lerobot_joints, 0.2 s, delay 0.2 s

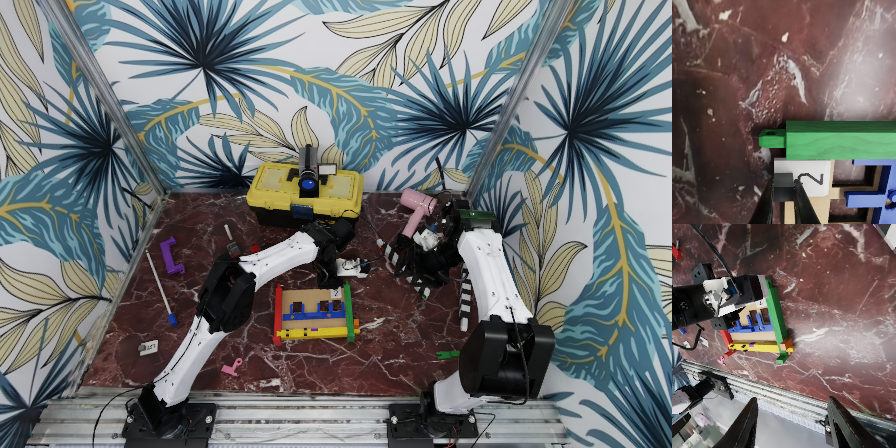R joints -5 88 82 -83 -29 5, 273 -245 204, 5 49 -87, -16 -86 -49, 47. L joints -45 141 122 -62 8 40, 346 -74 30, 0 -20 -98, -100 -7 2, 13. Camera -109 -63 898, 62 -1 -79, 0 -100 2
{"right_j1.pos": -4.8, "right_j2.pos": 87.7, "right_j3.pos": 81.9, "right_j4.pos": -82.6, "right_j5.pos": -29.1, "right_j6.pos": 5.2, "right_grip.pos": 52, "left_j1.pos": -44.8, "left_j2.pos": 141.0, "left_j3.pos": 121.7, "left_j4.pos": -61.6, "left_j5.pos": 8.1, "left_j6.pos": 39.8, "left_grip.pos": 14}

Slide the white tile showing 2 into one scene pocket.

{"right_j1.pos": -4.8, "right_j2.pos": 88.1, "right_j3.pos": 82.3, "right_j4.pos": -83.0, "right_j5.pos": -29.2, "right_j6.pos": 5.2, "right_grip.pos": 53, "left_j1.pos": -44.7, "left_j2.pos": 140.6, "left_j3.pos": 121.7, "left_j4.pos": -61.7, "left_j5.pos": 8.2, "left_j6.pos": 39.8, "left_grip.pos": 0}
